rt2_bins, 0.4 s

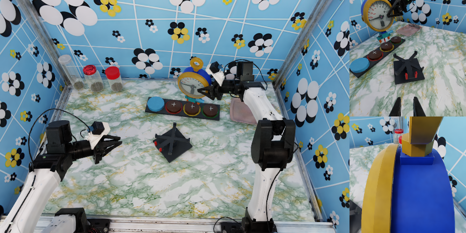R 535 -142 202, 36 87 -35, 93 -37 2, 57. L 254 172 215, 44 -84 -33, -89 -46 0, 15. Camera -93 -31 884, 56 1 -83, 2 -100 1

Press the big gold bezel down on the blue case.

0 128 128 128 129 129 128 208 128 128 128 128 128 128 213
